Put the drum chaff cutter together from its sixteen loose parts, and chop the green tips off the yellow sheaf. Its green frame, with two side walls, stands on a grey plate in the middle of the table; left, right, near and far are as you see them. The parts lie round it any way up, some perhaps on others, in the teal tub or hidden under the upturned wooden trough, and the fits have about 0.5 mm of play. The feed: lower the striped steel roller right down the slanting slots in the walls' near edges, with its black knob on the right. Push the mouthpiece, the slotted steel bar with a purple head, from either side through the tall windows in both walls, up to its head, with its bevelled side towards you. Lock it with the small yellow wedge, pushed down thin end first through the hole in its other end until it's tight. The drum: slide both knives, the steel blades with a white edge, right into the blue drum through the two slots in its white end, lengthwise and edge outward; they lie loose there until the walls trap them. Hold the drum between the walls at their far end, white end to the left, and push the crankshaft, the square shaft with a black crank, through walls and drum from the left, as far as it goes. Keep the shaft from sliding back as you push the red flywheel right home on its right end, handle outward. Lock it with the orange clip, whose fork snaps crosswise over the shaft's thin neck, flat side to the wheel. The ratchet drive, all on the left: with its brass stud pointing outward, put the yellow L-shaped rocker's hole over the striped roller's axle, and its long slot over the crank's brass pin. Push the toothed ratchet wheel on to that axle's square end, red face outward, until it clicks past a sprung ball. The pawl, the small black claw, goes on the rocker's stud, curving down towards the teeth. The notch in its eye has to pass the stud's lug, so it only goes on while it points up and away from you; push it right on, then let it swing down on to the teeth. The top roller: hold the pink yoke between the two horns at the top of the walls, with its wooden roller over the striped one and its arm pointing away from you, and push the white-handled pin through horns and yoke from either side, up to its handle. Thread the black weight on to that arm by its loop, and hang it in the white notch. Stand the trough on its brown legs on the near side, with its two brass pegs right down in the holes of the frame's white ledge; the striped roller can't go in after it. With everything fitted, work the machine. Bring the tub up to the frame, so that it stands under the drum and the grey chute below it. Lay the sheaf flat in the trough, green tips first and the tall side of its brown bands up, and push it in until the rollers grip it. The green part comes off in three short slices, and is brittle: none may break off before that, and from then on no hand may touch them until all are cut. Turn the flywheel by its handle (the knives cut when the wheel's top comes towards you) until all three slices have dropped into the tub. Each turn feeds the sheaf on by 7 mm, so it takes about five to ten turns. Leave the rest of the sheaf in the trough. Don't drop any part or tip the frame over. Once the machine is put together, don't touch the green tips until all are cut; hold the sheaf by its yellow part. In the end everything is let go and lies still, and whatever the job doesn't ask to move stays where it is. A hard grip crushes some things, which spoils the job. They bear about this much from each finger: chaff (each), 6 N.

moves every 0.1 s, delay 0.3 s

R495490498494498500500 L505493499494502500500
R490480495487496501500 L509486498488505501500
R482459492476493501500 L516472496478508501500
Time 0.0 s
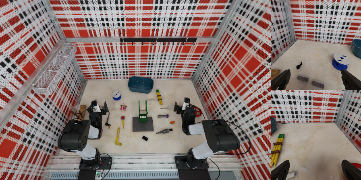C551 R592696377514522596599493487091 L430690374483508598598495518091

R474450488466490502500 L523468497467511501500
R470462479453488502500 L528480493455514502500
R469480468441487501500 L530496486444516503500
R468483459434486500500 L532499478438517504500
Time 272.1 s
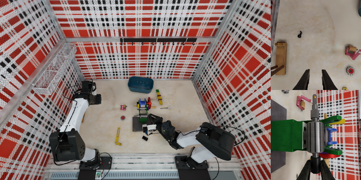C551 R526695349449522583498403525016 L430679372495585552600500509022

R497495502
R498497501
R499498500
hold
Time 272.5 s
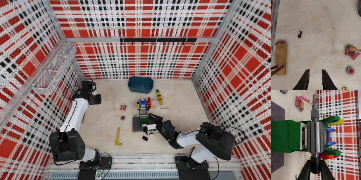C551 R525695350449521583499403524016 L430679372495585552600500509022

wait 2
R500501501
R500502503
R500504505
R500505507
R500504505
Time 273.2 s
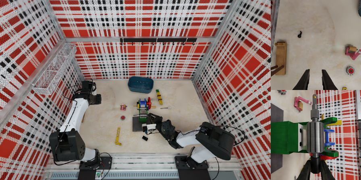C551 R525694350448520583499403524016 L430679372495585552600500509022

R500503505
R499502506
R500502506
R500503506
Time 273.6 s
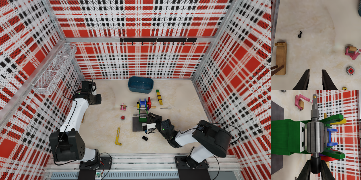C551 R525696352448521583499403524016 L430679372495585552600500509022

R500504505
R500504505
R500504505
R500505505
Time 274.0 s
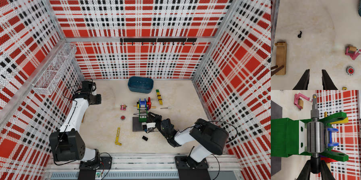C551 R525697354449521583500403524016 L430679372495585552600500509022

R500505504
R500506505
R500506505
R500505505
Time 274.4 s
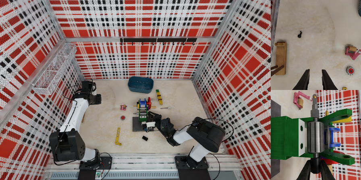C551 R525698356449520583500403524016 L430679372495585552600500509022

R501505504
R500504503
R501505502500500499490
R502506501499501498490
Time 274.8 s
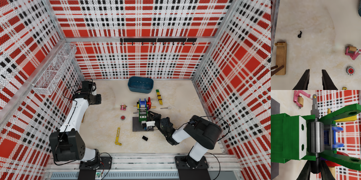C551 R525699357449520583500403524016 L430679372495585552600500509022

R504507501499502498490
R505508502498502498490
R506509502498502497490
R500500500500500500490
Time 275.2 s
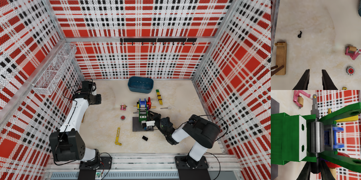C551 R524699358448520583500403523016 L430679372495585552600500509022

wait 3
R501500500500500500514
R501500500500500500506
hold
R501505499
R501503499
R501503500
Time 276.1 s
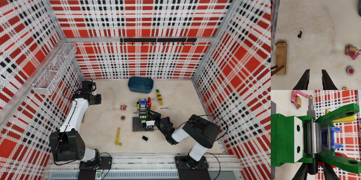C551 R524698358448519583500403522022 L430679372495585552600500509022

R501503500
R501503500
R501503499
R504502493
R507500486
R512500472494502501500
R517500461488504503500
R514506455475509506509
R510515455464514507509
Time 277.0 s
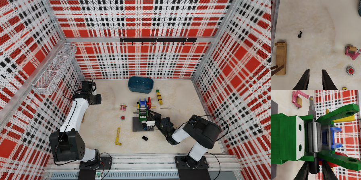C551 R526696354447519583502403523022 L430679372495585552600500509022

R511540455452517503512
R515558455445518498507
R520567451441519495510
R524563445441520496507
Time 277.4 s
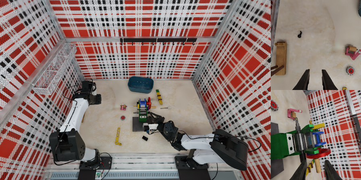C551 R523685343445520581523410538033 L430679372495585552600500509022

R525554442442520497510
R527549442443520498506
R528547442445519498500
R527543439445518498500
